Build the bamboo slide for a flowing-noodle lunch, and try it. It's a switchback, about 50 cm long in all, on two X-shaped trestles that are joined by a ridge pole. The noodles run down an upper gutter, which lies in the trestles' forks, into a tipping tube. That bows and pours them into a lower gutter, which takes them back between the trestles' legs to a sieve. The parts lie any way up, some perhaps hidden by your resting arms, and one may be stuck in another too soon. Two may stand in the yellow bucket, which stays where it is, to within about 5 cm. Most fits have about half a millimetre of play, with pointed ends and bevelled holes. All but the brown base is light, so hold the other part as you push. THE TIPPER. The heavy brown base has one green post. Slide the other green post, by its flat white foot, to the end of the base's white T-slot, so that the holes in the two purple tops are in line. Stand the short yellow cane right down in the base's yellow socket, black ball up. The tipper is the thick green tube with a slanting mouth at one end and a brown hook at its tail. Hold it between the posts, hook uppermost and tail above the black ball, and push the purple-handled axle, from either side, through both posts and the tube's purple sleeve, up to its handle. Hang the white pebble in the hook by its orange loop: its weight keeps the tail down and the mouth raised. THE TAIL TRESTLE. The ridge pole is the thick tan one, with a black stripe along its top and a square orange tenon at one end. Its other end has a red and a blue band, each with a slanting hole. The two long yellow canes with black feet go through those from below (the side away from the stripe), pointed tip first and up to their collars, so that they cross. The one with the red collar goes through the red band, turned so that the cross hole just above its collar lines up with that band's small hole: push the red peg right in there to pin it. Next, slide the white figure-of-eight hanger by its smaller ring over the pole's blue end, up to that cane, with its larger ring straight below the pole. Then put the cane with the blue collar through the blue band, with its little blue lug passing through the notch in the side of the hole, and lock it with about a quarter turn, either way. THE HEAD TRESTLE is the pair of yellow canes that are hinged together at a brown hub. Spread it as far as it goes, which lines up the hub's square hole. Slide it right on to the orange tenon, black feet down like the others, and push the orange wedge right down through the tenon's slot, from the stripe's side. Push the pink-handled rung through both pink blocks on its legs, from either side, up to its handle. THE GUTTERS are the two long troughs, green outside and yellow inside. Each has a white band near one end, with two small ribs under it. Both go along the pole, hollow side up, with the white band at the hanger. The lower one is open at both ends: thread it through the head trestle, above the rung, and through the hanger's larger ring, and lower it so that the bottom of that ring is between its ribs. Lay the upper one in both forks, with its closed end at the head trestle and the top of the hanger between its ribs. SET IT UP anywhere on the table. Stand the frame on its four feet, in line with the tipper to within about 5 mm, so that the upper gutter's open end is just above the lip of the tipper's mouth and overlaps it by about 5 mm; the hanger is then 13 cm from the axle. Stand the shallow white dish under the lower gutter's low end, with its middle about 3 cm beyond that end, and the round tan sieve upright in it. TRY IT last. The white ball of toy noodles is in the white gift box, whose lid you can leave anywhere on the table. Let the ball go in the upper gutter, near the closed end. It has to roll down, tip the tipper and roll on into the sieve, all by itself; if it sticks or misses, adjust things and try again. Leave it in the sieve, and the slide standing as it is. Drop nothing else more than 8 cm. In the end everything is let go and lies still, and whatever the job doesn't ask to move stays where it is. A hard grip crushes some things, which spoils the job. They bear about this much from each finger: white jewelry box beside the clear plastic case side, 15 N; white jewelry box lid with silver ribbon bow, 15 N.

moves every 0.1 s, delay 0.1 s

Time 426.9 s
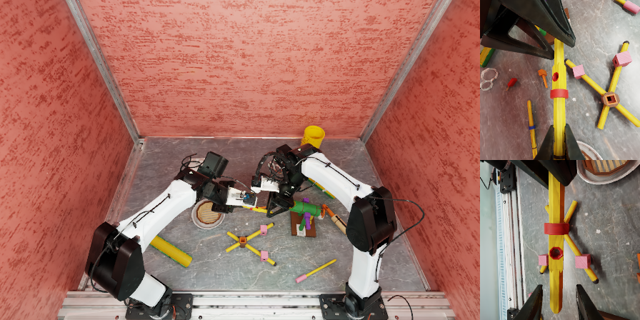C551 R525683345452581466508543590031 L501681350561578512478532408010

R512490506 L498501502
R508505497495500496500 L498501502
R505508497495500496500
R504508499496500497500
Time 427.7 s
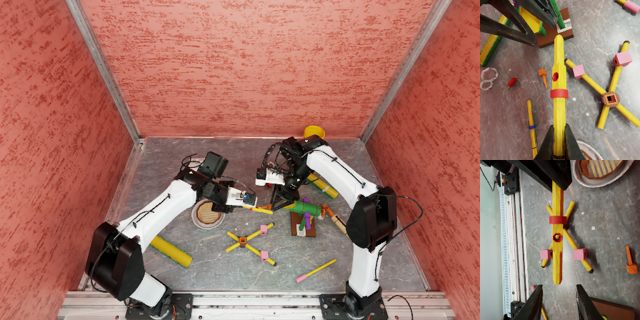C551 R528679347452581466509543590031 L501681350561579513478532408010

hold
hold
R509490505504503501510
R516480511509506503510
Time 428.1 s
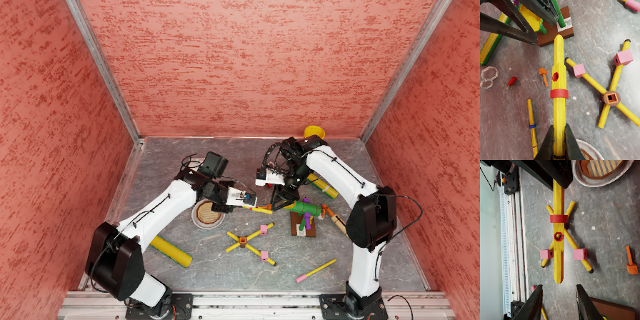C551 R528679347452581466509543590033 L501681351560579513478532408010

R527471515513509505514
R533462517517511506509
R538467516517513504508
R540476515516514503500
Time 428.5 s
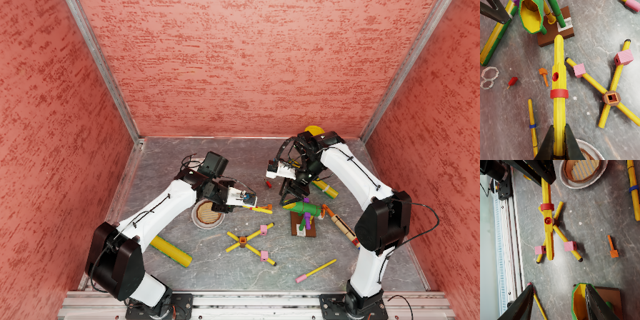C551 R536672352446581478517536592049 L501681351560579513478532408010

R533488512512512501500
R533497513511512499500
R535502514511513498500
R537504514510514498500
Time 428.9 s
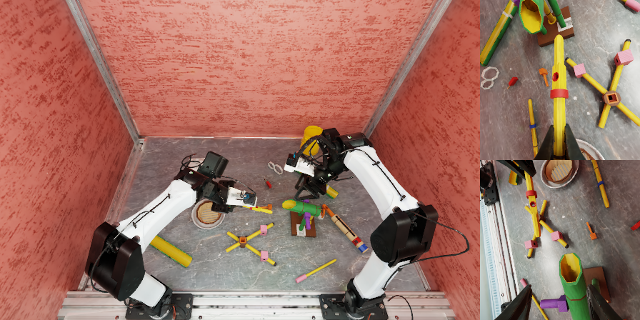C551 R548670354444583492529529591052 L501681351560579513478532408010

R541504513511515497500
R540505512511516496500
R539506510511515496500
R540507508510516495500
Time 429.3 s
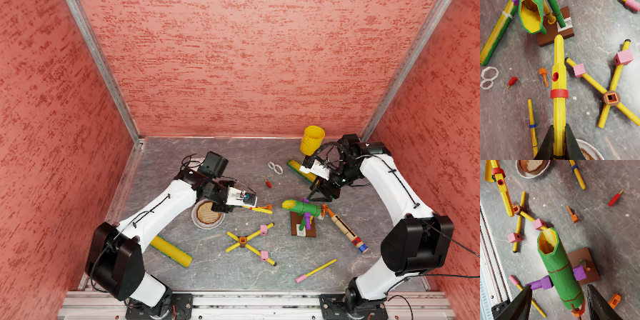C551 R561674356447584504544524587052 L501681351560579513478532408011

R542508507510517495500
R540508506510517495500
R540510504510517495500
R540511503510517494500
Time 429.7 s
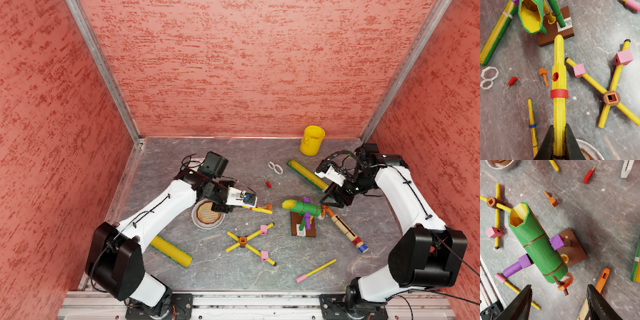C551 R574679355452586515558518579052 L501681351560579513478532408011

R537510503509516494500
R536514503509515494500
R535518503509515494500
R530516503509513495500
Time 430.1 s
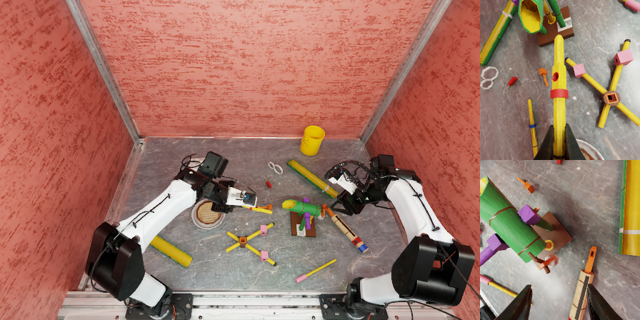C551 R585685352459588525570513570052 L501681351560579513478532408011

R527519504509512494500
R525521506510511494500
R524524505510511494500
R520515508509509495500
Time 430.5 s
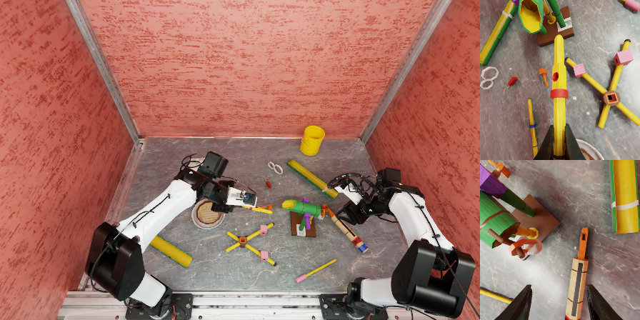C551 R592694349464589530578510562052 L501681351560579513478532408011

R517510510510508495500
R515508510510507495500
R514510506509506496500
R513508505508506496500
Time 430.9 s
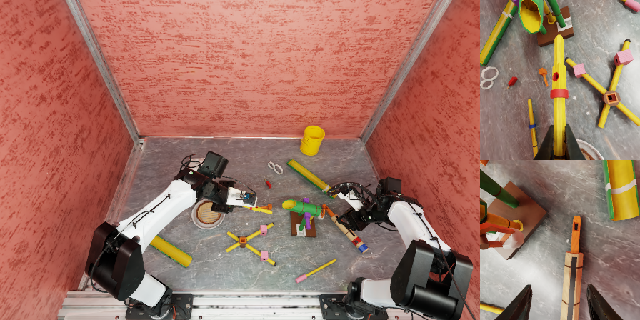C551 R596701348468589534581507558052 L501681351560579513478532408011

R512504507508505496500
R510502508508505496500
R510501508508505496500
R510502507507505497500
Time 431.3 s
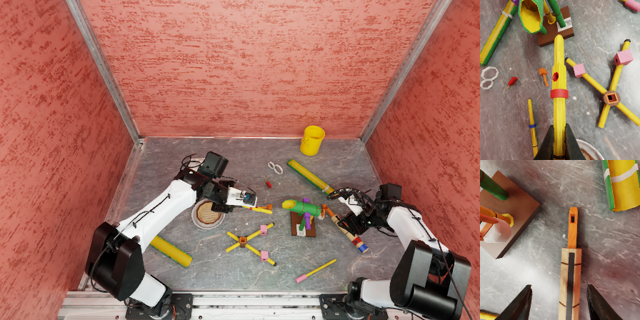C551 R598705347470588536583505556052 L501681351560579513478532408011

R510501506507505497500
R509501506507505497500
R508499506506504497500
R507496507506503497500
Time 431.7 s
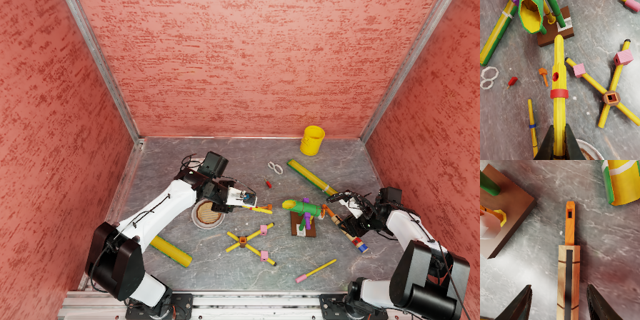C551 R599708346472588538584504554052 L501681351560579513478532408011

R507494508506503497500
R506494508505503497500
R506494507505503498500
R506494507505503498500
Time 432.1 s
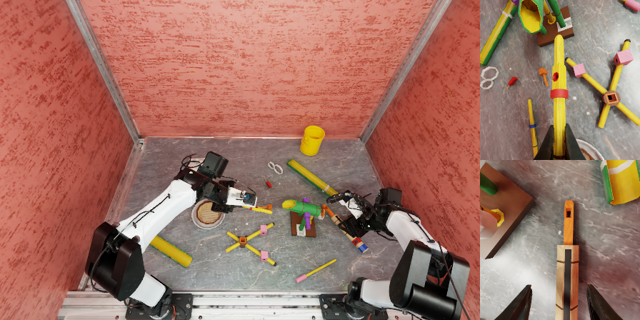C551 R599708347472588539584503554052 L501681351560579513478532408011

R505495506505503498500
R503497504503502499500
R501499502
hold
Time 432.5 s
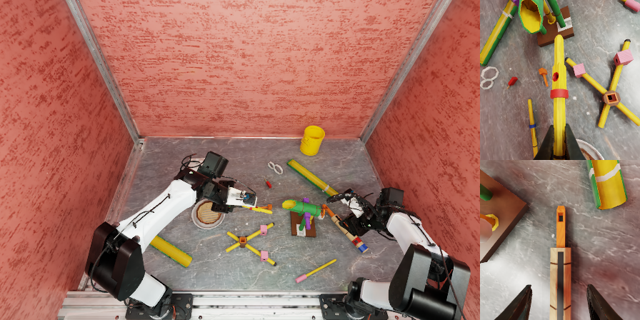C551 R600706348475587543585499552052 L501681351560579513478532408011

hold
hold
hold
R497509503
R494517507
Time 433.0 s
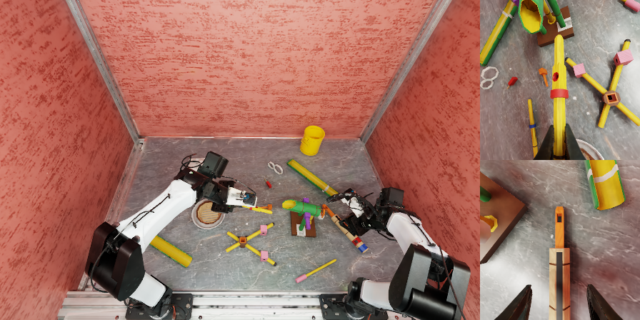C551 R600706349475586544586499552052 L501681351560579513478532408011

R494517506
R493519507
R495515510
R495516510
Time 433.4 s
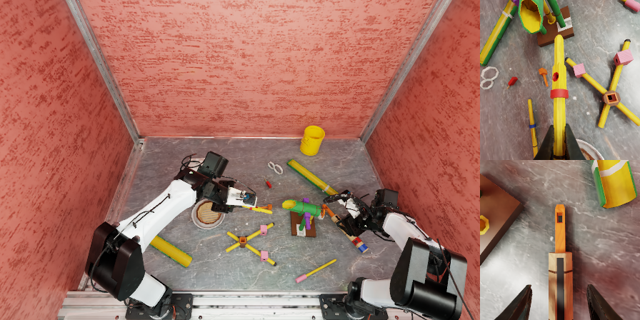C551 R599711350475587543586499551052 L501681351560579513478532408011

R496512507
R497510506
R497509506
R496511505
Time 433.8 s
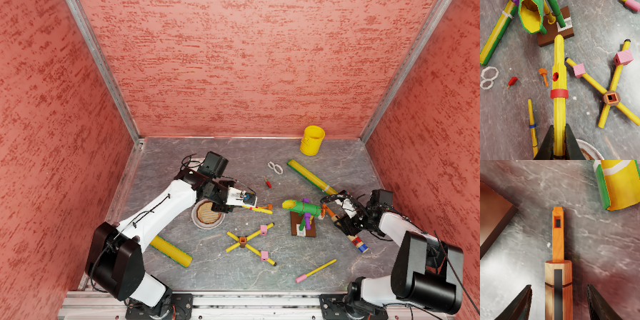C551 R599714352475587544586499551052 L501681351560579513478532408011

R495512504
R495511504
R495511505
R496509504
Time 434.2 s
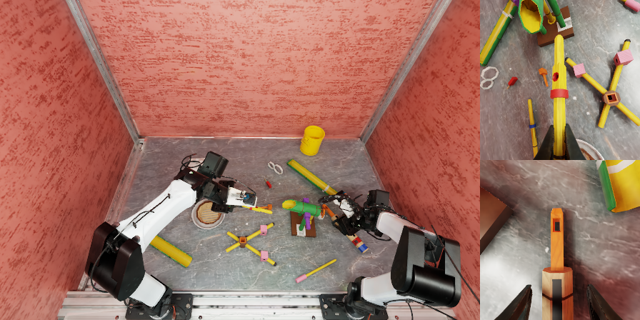C551 R598717353475587544586499551052 L501681351560579513478532408011

R497506502
R497504501
R497503500500499500482
R497503499499498500482
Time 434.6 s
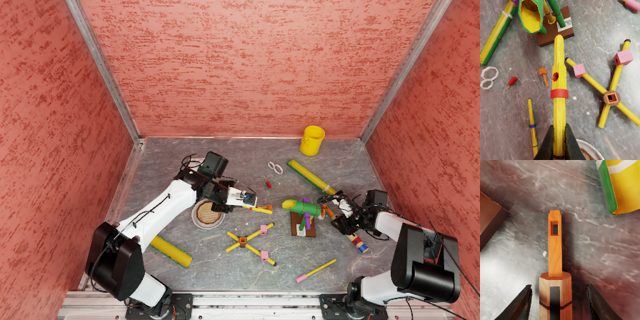C551 R598718354476586544586498550048 L501681351560579513478532408011

R497504499499498500490
R497503499
R498502499
hold
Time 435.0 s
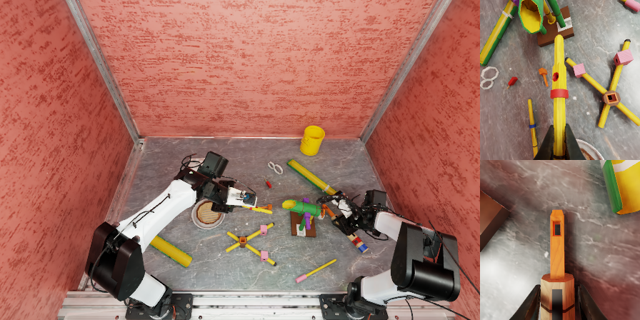C551 R597719354475587543586499551034 L501681351560579513478532408011

R500501500500500500493
R500501500500500500493
hold
hold
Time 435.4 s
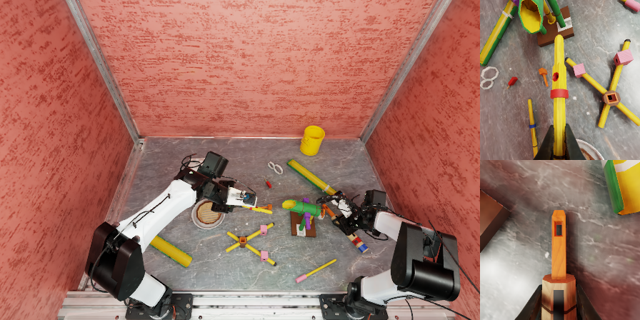C551 R597719354475587543586499551028 L501681351560579513478532408011

hold
hold
R500500500500500500472
R500500499500500500472
R500500499500500500473
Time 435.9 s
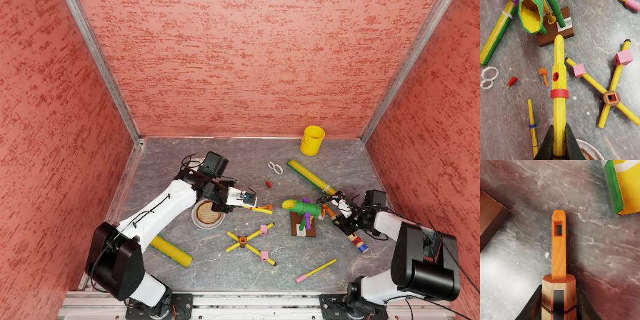C551 R597719354475587543586499551028 L501681351560579513478532408011

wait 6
R501491499 L495495507500503500490
R502482498 L489490514500506499490
R502474497 L484486519500508498490
R502465499 L482486517499510497490
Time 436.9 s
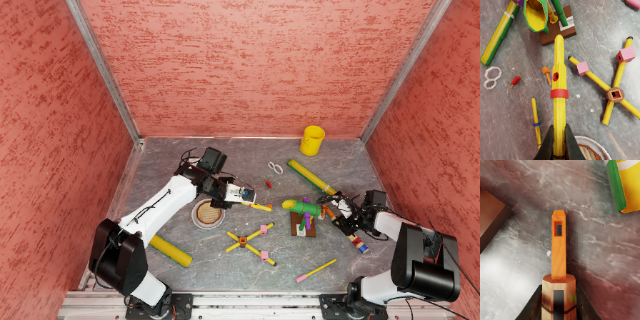C551 R597718353475587542586500551028 L499679355560579513476533409010

R503455497 L484488510497513496490
R503450491 L487489505495515495490
R502460489 L492493498495512496490
R498461484 L499496492493513496490
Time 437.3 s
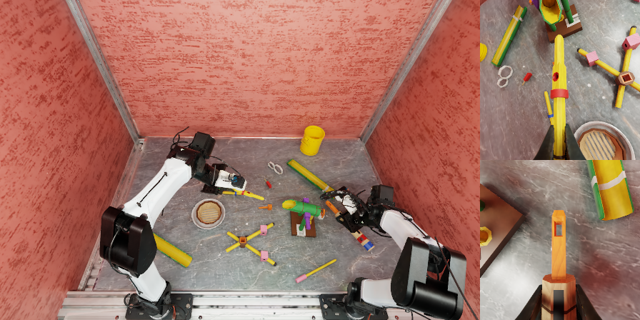C551 R598707352476586544586498551028 L494675363564577508470534411011

R496461479 L505498487491514496490
R496460479 L507498489491513495490
R493455479502497501490 L515503481489515496490
R487455477502494502490 L522507473486517496490
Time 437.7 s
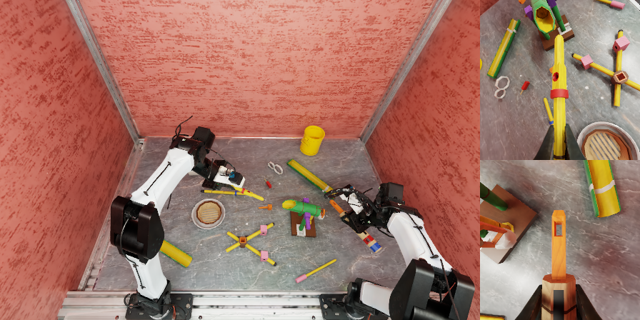C551 R597698347477587544586497551028 L496674363566575496460531413011

R487463479501494503490 L521505475488514497490
R480465483503490504490 L525506472488513497490
R473467486504486506490 L524504470488511498490
R466466490507481507490 L521501475490508498490
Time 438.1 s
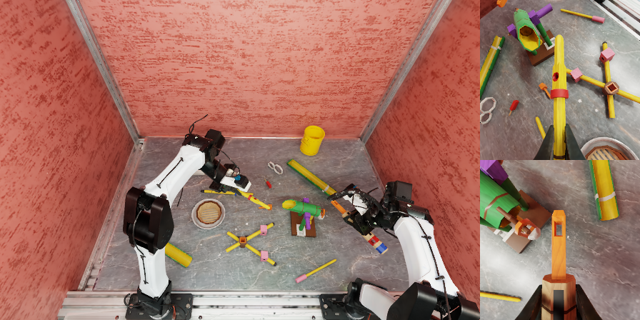C551 R594689342473586543582497557028 L503677358566573481449525417011

R461464495510478507490 L516501479492505499490
R459465497512476508490 L508500485493502499490
R459465497512476508490 L503499489494500499490
R459464496513476509490 L501499491494500499490
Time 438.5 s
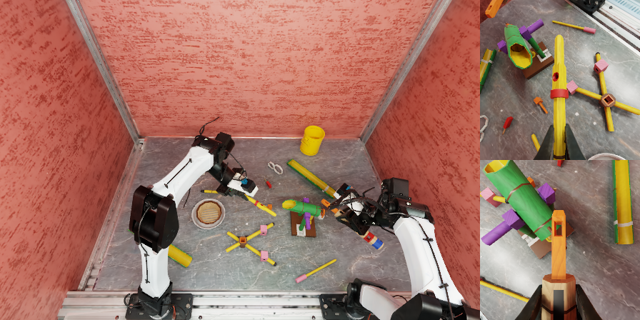C551 R584683341460582542569497572028 L508677354565572475444522420011

R459463496514475509490 L501500492494500500490
R459462493515475510490 L501500492495500500490
R459461492515475510490 L501500492495500500490
R460460489515475511490 L501500493495500500490
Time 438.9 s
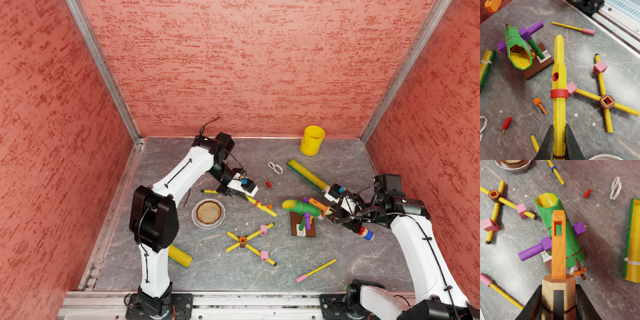C551 R573676341446575538550493586028 L508677354565571474444522420011

R460459487515475511490 L500501494496500500490
R462459484515476512490 L500501496
R462459482514476512490 L500501498
R464458480514476513490
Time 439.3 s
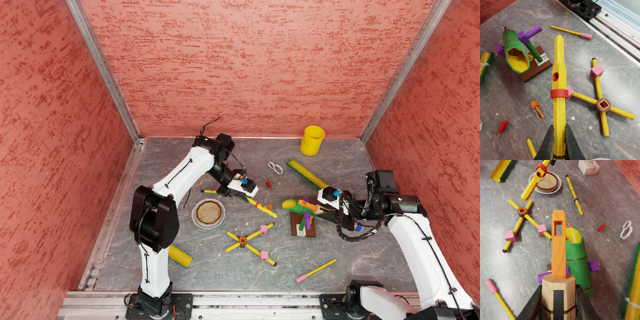C551 R562669339432566532529485594028 L508677352566570472445519419011

R464457478515476513490
R465459477515476514490
R465462477514476514490
R465466478515476515490
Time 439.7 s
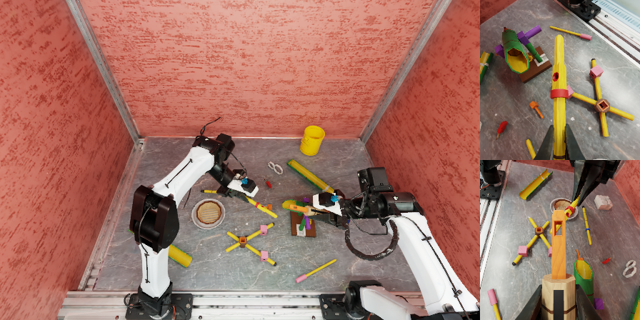C551 R551662334420556521508476597028 L508677352566570471445519419011

R465470481515477516490
R464478484515477516490
R464486485514478516490
R465493485512479515490
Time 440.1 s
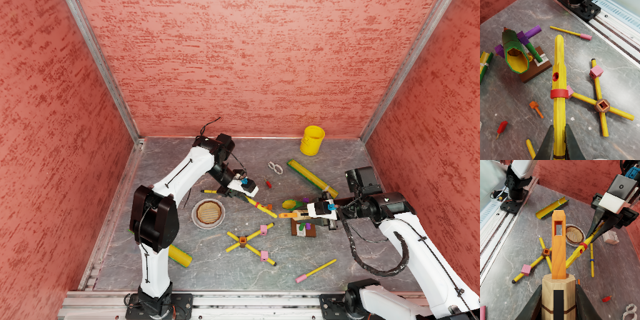C551 R540658329411545507489464593028 L508677352566570471445519419011

R467494486511481514490
R471492486510483514490
R474491486509485513490
R478491485508486512490
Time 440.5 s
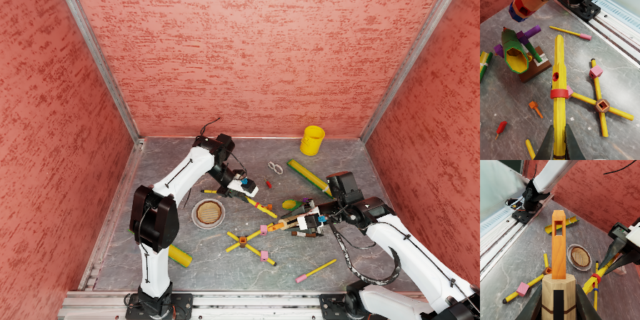C551 R529661324407537493476454586028 L508677352565570471445518419011

R482491486506487511490
R485490487505489510490
R491489491503493508490
R493489491502494507490
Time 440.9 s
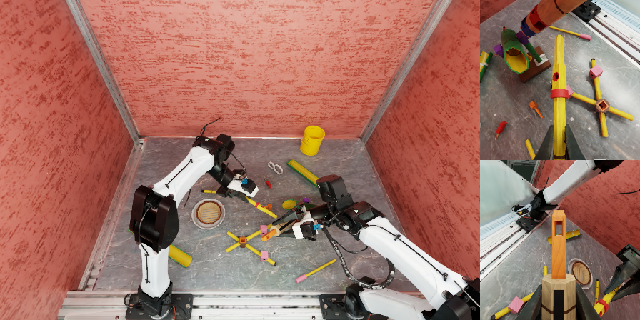C551 R524662321406531485470448580028 L508677352565570471445518419011

R494489492501494507490
R493490489501493507490
R493491489501493506490
R493492489501493506490
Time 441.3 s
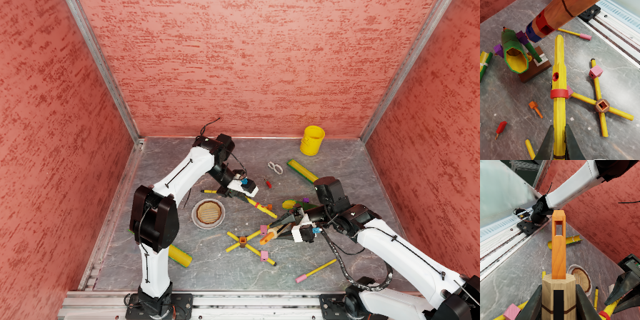C551 R522662319406528481468445577028 L508677352565570471445518419011

R494492490501493506490
R496492492500495505490
R497490494499496504490
R499489496499497503490
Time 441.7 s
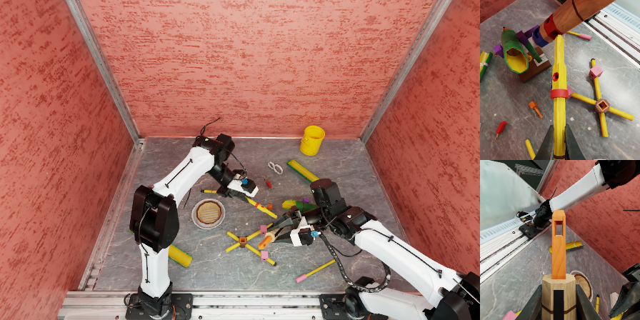C551 R520663317406526478466442575028 L508677352565570471445518419011

R499490496499497503490
R500490496499497503490
R500489496499497503490
R500490496500498503490
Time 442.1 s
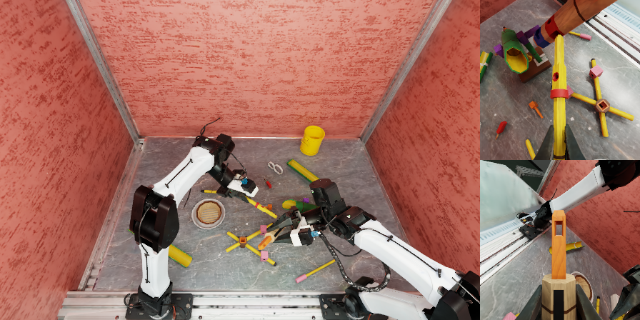C551 R520663317406525477466443575028 L508677352565570471445519419011

R500491498
R500492499
R500493500
R500494500
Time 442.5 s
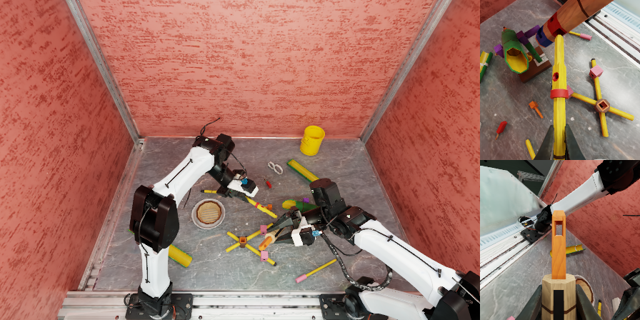C551 R520661316406523475466443575028 L508677352565570471445519419011

R500497500
hold
hold
hold
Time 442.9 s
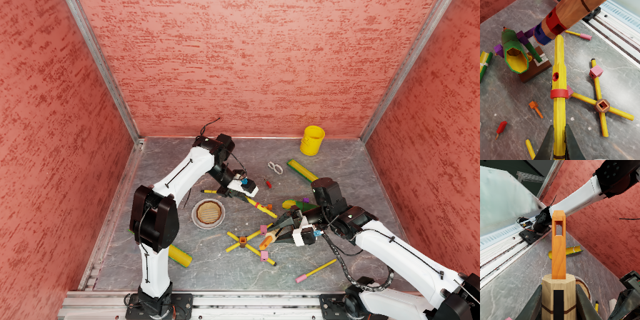C551 R520660316406523475466442574028 L508677352565570471445519419011

hold
L502500499
L505499497
L506499496
L504498497
L502497499
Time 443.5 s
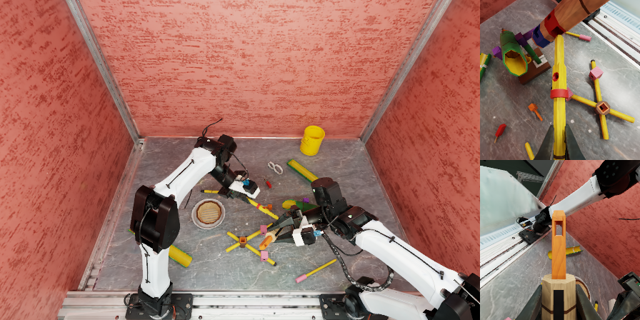C551 R520660316406523475466442574028 L509677351565570470444518419011

L500497501
L500497501
L501497500
L502497499
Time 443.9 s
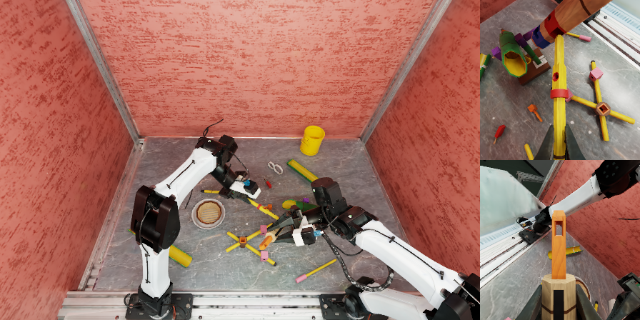C551 R520660316406523475466442574028 L510677351565570471444518419011

L503497498
L503497497
L502496497
L501495498
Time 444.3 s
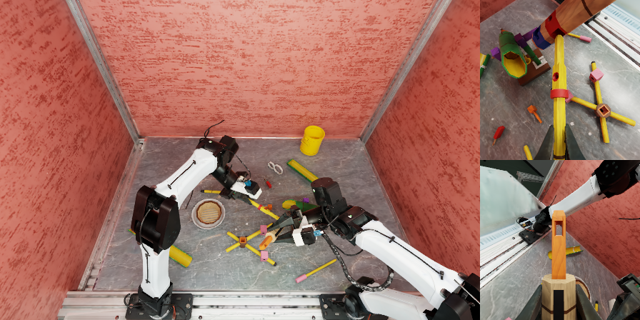C551 R520660316406523475466442574028 L510678351565570470444517419011

L501495498
L501494498
L501494499
L501494498
L501494498
L501494498
L501494499
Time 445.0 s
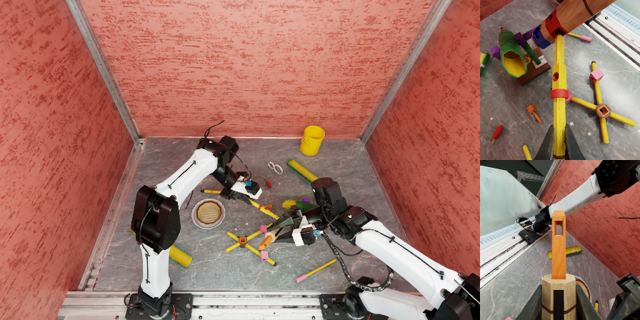C551 R520660316406523475466442574028 L510678351565570470445517418011

L501495499
L501495499
L501496499
L501496499
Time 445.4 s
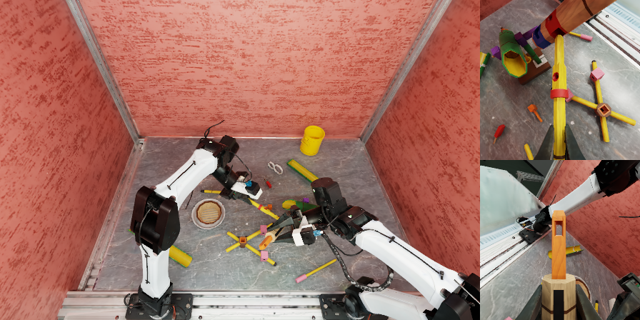C551 R520660316406523475466442574028 L510677351565571472444518419011

L501497499
L501497499
L500498499
hold
L498500502
L498500502
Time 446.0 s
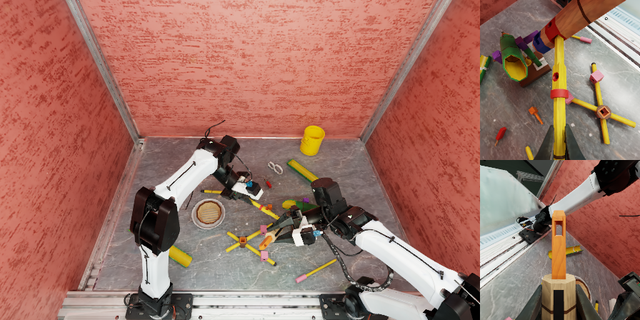C551 R520660316406523475466442574028 L511677350565570471444519419011

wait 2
L502500499
L504500497
L506500496
L507501495
L509501494
L508501494
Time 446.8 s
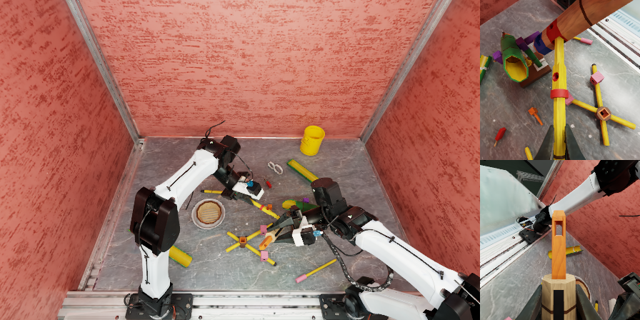C551 R520660316406523475466442574028 L512677349565570471445518419011

L509501493
L509501494
L508501494
L509501494
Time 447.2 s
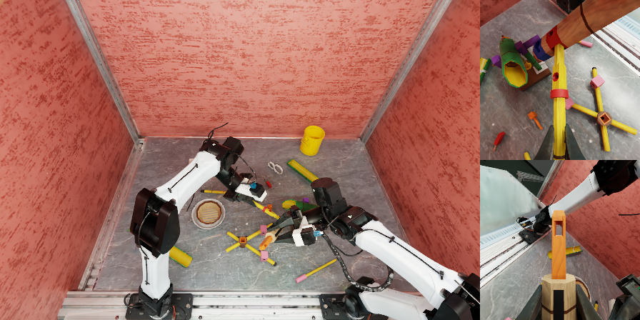C551 R520660316406523475466441574028 L514677348565570471445518419011

L509501494502500500490
L508501494
L508501494
L509501495
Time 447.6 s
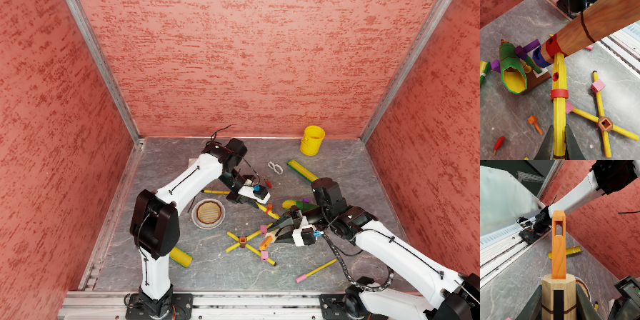C551 R520660316406523475466441574028 L516676346565570471445518419011

L508501495
L509501494
L509501494
L508501495
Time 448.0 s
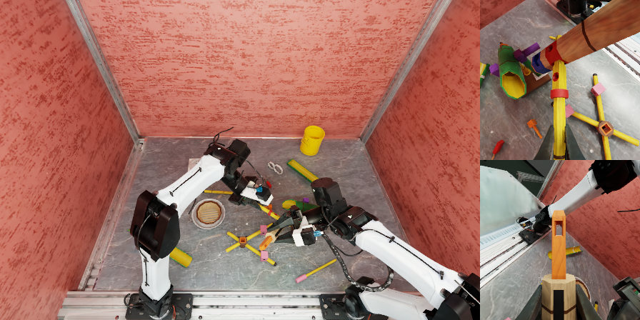C551 R520660316406523475466441574028 L518676345565570471445518419011

L508501495502500499490
L509501495
L509501495
L509501494
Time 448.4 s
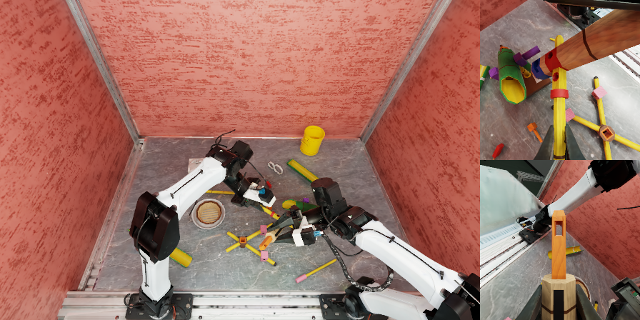C551 R520660316406523475466441574028 L520677344566570471445519419011

L510501494
L508501495
L509501494
L509501494
